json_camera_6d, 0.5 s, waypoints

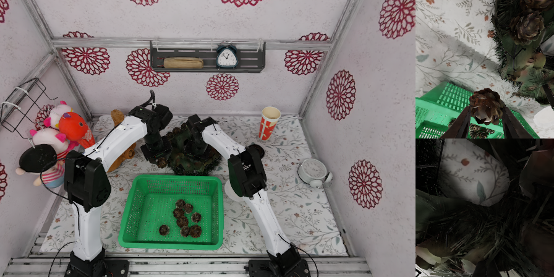R -65 99 995, -27 60 75, 93 35 6, 0. L -184 85 884, 5 61 79, 87 -42 27, 36. Camera 873, 1 -65 -76
{"right": {"position": [-0.065, 0.099, 0.995], "rotation": [0.228, -0.722, 0.654, 0.934, 0.351, 0.062], "gripper": 0.000}, "left": {"position": [-0.184, 0.085, 0.884], "rotation": [-0.494, -0.671, 0.553, 0.868, -0.417, 0.270], "gripper": 0.036}}

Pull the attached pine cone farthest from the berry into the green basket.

{"right": {"position": [-0.058, 0.122, 1.013], "rotation": [0.233, -0.701, 0.674, 0.946, 0.323, 0.009], "gripper": 0.000}, "left": {"position": [-0.186, 0.197, 0.810], "rotation": [-0.229, -0.821, 0.524, 0.972, -0.165, 0.167], "gripper": 0.000}}
